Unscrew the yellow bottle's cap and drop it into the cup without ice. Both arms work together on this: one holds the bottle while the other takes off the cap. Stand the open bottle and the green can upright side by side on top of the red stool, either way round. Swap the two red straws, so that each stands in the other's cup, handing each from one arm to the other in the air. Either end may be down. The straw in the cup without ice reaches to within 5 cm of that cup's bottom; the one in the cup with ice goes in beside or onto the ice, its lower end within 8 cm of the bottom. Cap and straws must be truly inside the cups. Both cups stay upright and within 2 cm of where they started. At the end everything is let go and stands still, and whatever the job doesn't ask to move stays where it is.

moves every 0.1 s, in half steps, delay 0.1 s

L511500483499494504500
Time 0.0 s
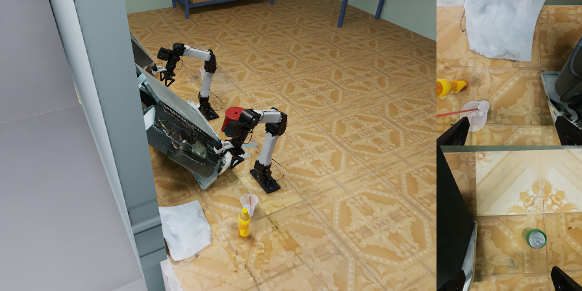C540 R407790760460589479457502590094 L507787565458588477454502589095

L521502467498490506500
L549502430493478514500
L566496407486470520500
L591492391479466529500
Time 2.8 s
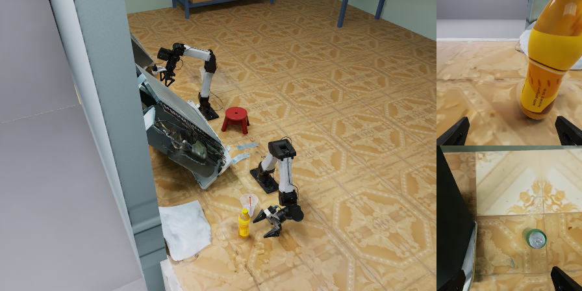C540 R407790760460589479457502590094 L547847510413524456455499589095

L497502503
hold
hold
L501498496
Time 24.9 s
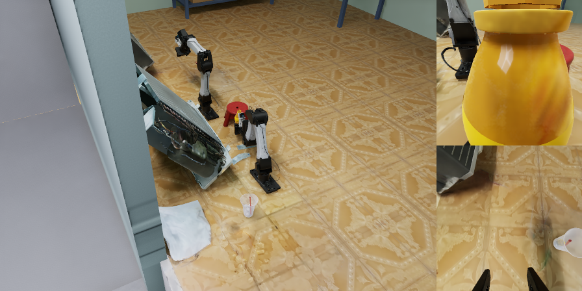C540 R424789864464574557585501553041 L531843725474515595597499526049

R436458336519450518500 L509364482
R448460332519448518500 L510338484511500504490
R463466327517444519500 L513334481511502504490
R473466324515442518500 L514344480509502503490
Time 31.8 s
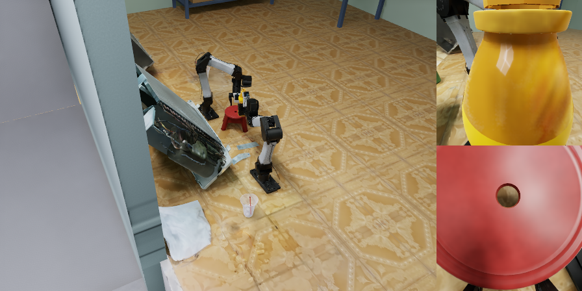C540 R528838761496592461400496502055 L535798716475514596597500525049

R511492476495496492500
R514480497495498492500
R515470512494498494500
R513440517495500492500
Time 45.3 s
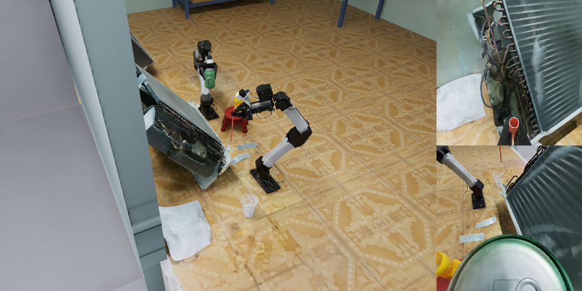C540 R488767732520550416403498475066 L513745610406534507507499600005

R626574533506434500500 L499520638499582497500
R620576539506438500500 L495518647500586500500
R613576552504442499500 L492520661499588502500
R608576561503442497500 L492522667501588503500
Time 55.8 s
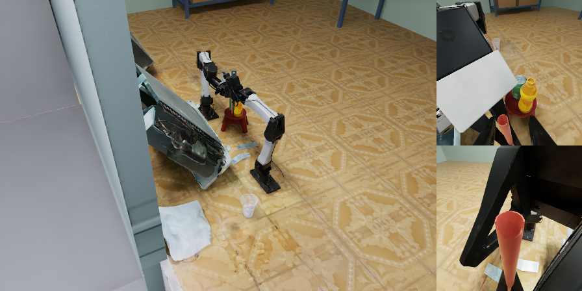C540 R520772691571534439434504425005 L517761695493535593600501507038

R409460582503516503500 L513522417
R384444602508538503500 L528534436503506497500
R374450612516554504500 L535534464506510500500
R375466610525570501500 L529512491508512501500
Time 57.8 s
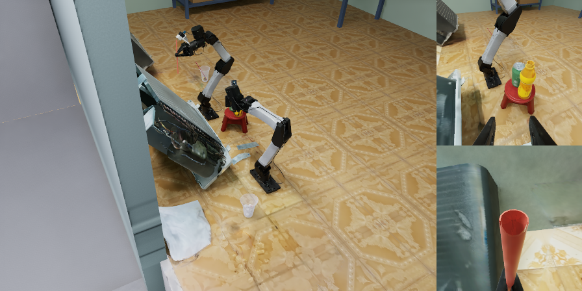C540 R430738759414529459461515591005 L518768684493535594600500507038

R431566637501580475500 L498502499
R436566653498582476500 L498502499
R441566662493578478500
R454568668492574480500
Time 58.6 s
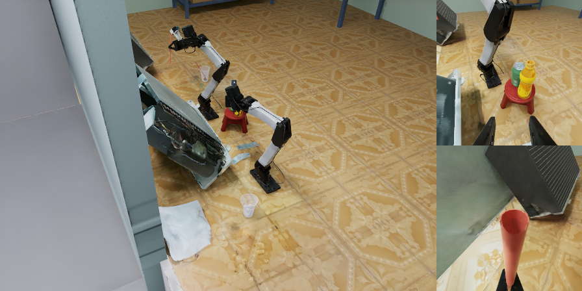C540 R415748813415537538548521585005 L518768684494535594600500507038

R515568669487550489500
R528570668487546489500
R537572667486544491500
R549574663486542491500
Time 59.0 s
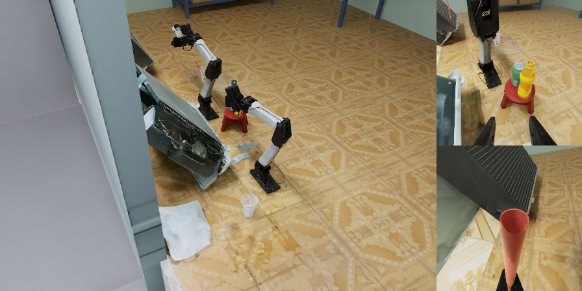C540 R417755842431541560571523567005 L518768684493535594600500507038

R558570657488538493500
R572570652486538493500
R583572647486536493500
R596568639486536493500
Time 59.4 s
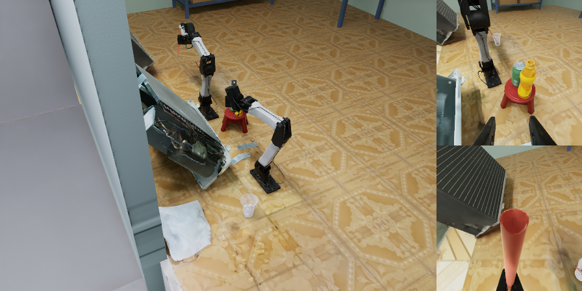C540 R427762870447544572584524548005 L518769684493535593600499507038

R605558632487534495500
R617552622489534496500
R625552614489534496500
R633560604487532495500
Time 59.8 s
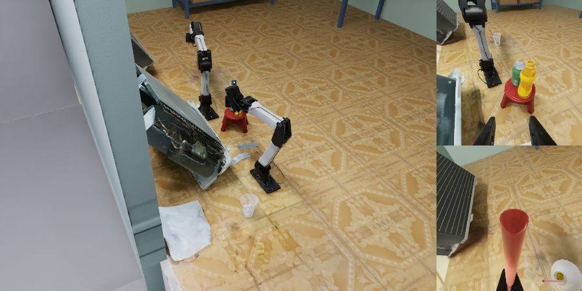C540 R444769893462546580592526528005 L518769684493535593600499507038

R637564597484532496500
R635590585481528495500
R629610579478526496500
R591642559474516495500
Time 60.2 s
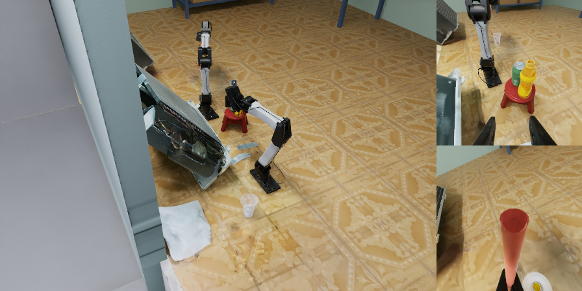C540 R467776911477548584596527510005 L518769684493535593600499507038

R558658547474510495500
R525642524477504494500
R512624513479500494500
R509586503483500494500
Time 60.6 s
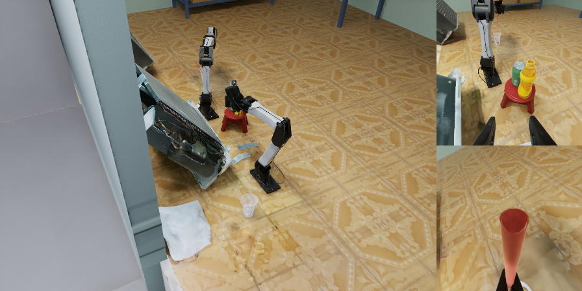C540 R477794919483555582596527502005 L518769684493535593600499507038

R508560496485500495500
R506550489485500495500
R505552487483500494500
R505554485482500496500
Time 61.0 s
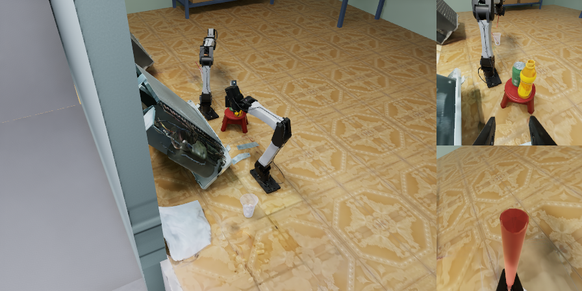C540 R477796921483554582596527503005 L518769684493535593600499507038

R505554485482502496500
R505552485482502496500
R505542487484502496500
R505528491490502498500
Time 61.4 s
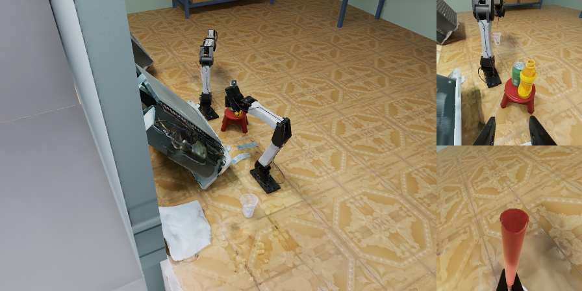C540 R477800920483557580597526502005 L518769684493535593600499507038

R504514495494502498500
R501506496
hold
hold
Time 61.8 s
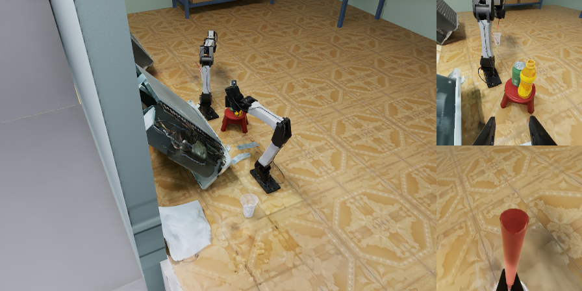C540 R477803919484561578597525500005 L518769684493535593600499507038

R502494501
R499494502
R499494502
R499494502
R499494502
R499494502
R499494502
R498512499
R495530496
R491558490
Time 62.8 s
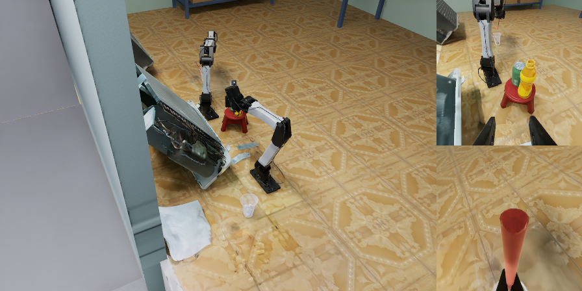C540 R477805919484561577597525500005 L518769684493535593600499507038

R486570486
R481560489508500501500
R479542492515500501500
R483518500519500501500
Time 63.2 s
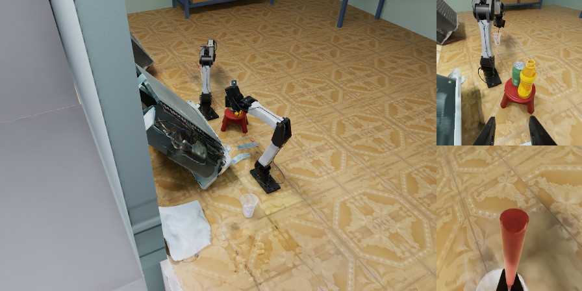C540 R476824914484567572597525499005 L518769684493535593600499508038

R486506503521500501500
R489492507521502501500
R489490507519502501500
R489480507515502501539
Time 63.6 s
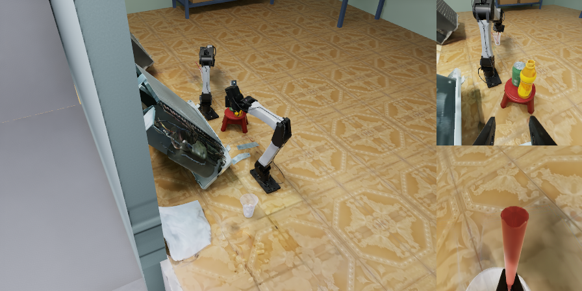C540 R475832913484565575597524500005 L518769684493535593600499508038

R490480503510500502539
R493478502508500503522
R496478501506502502500
R498466487
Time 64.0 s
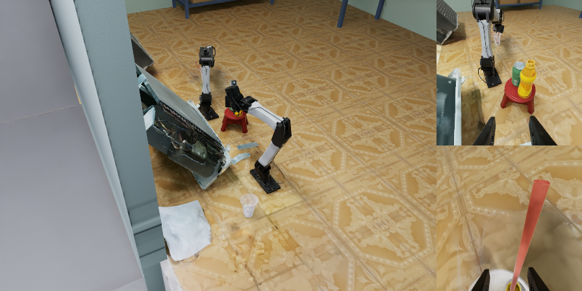C540 R474832914484563576597524500043 L518769684493535593600499508038

R501456473
R503434444507500498500
R509422422508500496500
R510436397513496488500
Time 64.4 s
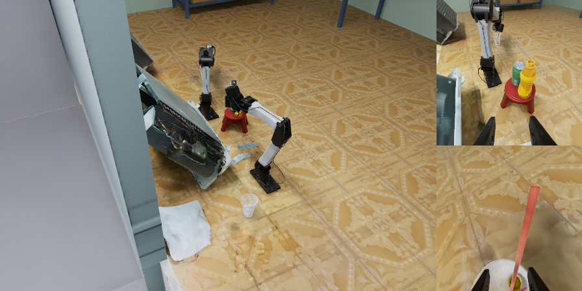C540 R474827909484561578597524501043 L518769684493535593600499508038

R506456385518494479500
R506482379522494468500
R505486387530494460500
R492480416537492452495
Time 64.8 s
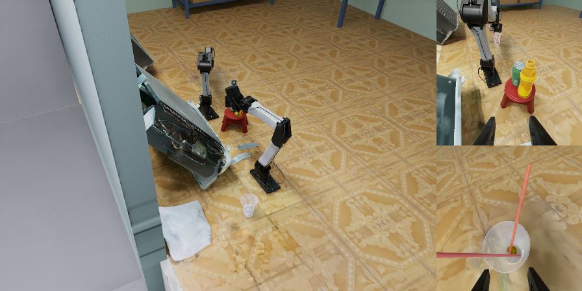C540 R474822889488556582599515504043 L518769684493535593600499508038

R476472442541488447495
R461468479541484445500
R457470501541486447500
R447470523541486447500
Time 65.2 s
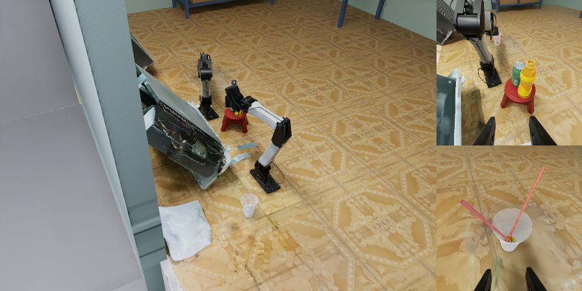C540 R468822878492545589598490514039 L518769684493535593600499508038

R441470534540488449500
R449474535534492455500
R462474529530496464500
R486472520523500477500
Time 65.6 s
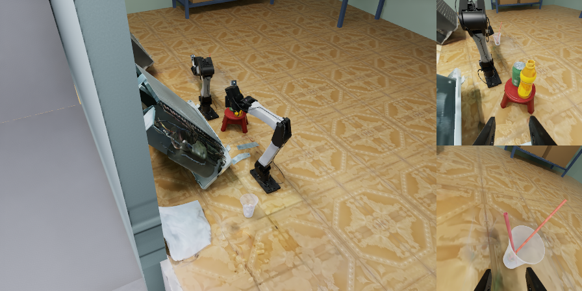C540 R457821881492534594591464521039 L518769684493535593600499508038

R500476513516502487500
R506484506509504493500
R505492504506502496500
R503494503
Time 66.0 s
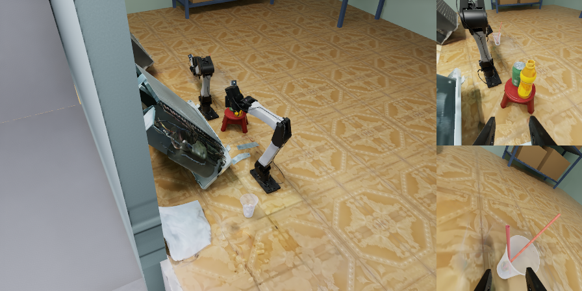C540 R456818883494528596588456518039 L518769684493535593600499508038

R501496503
hold
hold
R500504500
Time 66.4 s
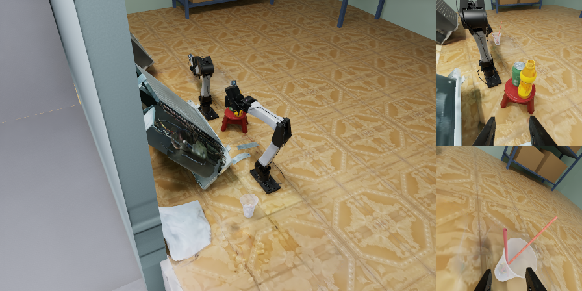C540 R456817883494526596588455517039 L518769684493535593600499508038

R500504500
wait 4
R498504512
R496506524
R494508540499500502495
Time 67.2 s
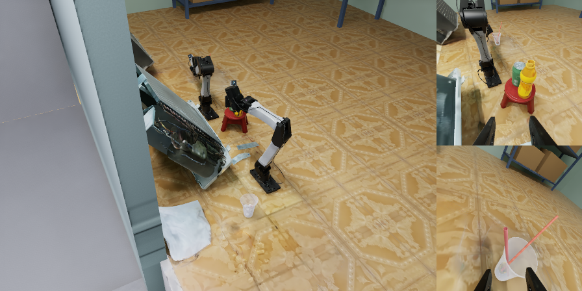C540 R456819884494527596588455518038 L518769684493535593600499508038

R492494552501500503495
R490480562507500505492
R489476564509498505492
R494482557507498505492
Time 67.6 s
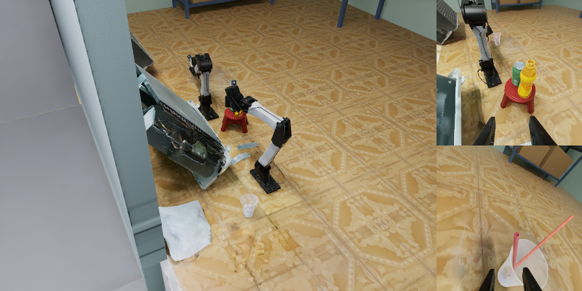C540 R454823891495530595587455519030 L518769684493535593600499508038

R495484554505498504493
R495480537508498503492
R496478524508498503492
R497478514506498502492
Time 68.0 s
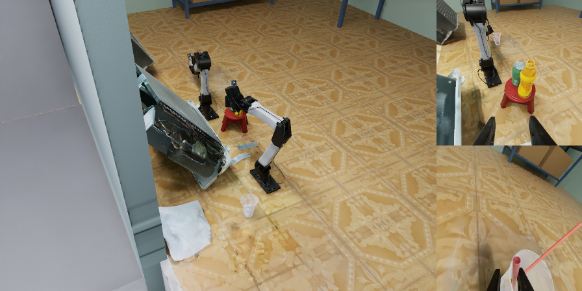C540 R454824897495530595587455518018 L518769684493535593600499508038

R498478512506498502493
R498480510506498502494
R498480510506498502495
R498482510503498503495
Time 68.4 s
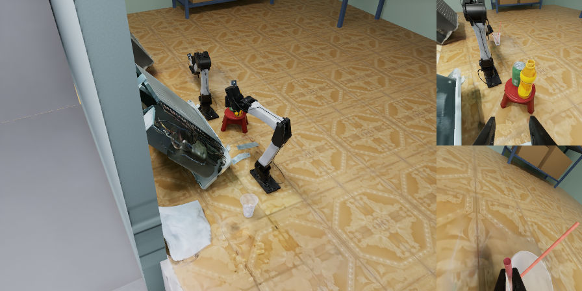C540 R454823897495529596587455518007 L518769684493535593600499508038

R500488506501498503495
R499496504
R499504497
R499506497
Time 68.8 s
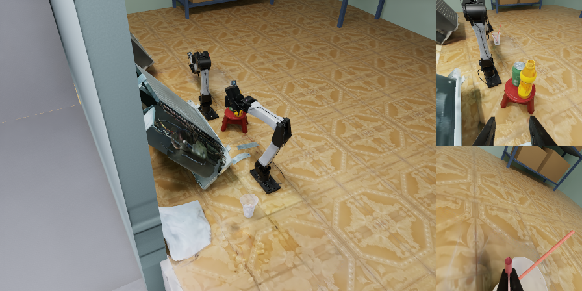C540 R454821899494527596588456518004 L518769684493535593600499508038

R495488496498500499506
R491470495
R484434492
R479400488
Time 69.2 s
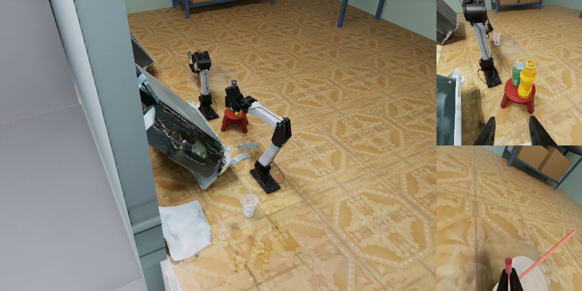C540 R453820899494529596588455519004 L518769684493535593600499508038

R469366485
R469360480
R469368474494504500500
R471378468490504498500
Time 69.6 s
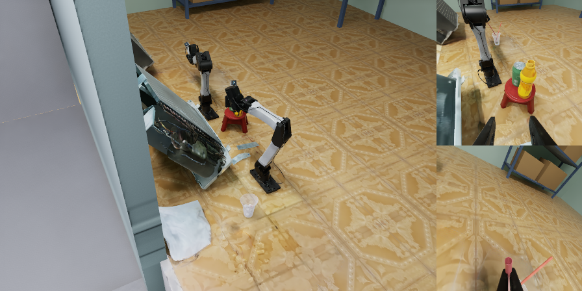C540 R448797899491523597588456518004 L518769684493535593600499508038

R450404439486494497500
R430426411485484499500
R415452377484472498500
R410462361485466499500
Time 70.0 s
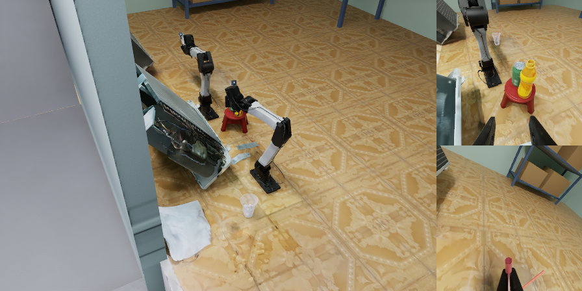C540 R436778891483524596586457526004 L518769684493535593600499508038

R419464349487460502500
R423462344487458502500
R435460338489456502500
R442458332489452502500
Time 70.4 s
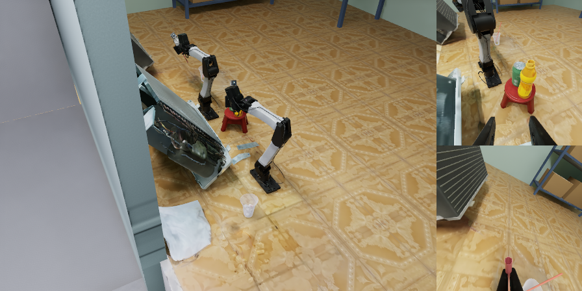C540 R421770868462528588578459547004 L518769684493535593600499508038

R460460328487450502500
R472460326485448499500
R485462324484446496500
R493468321484444496500
